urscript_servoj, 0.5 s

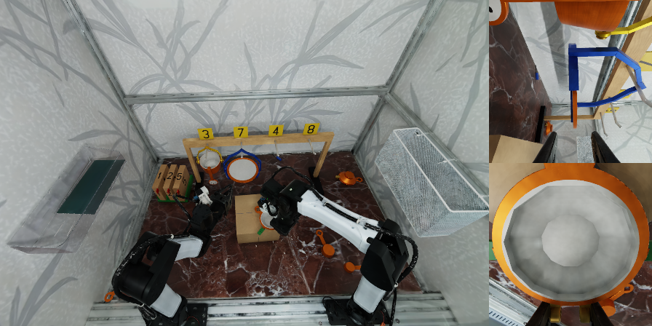R joints 43 104 90 -75 0 -5, 250 -77 131, 0 1 -100, 74 -68 0, 31. L joints -22 95 29 65 5 -89, 400 123 176, 88 -47 -1, 1 -2 100, 33. Camera -54 50 869, 65 1 -76, -2 -100 -3
servoj([0.7420, 1.8105, 1.5714, -1.3122, -0.0005, -0.0798]) # right
rq_move(169) # right
servoj([-0.3774, 1.6544, 0.5085, 1.1358, 0.0864, -1.5492]) # left
rq_move(162) # left

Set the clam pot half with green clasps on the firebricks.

servoj([0.7415, 1.7930, 1.5424, -1.3089, -0.0013, -0.0768]) # right
rq_move(255) # right
rq_move(159) # left
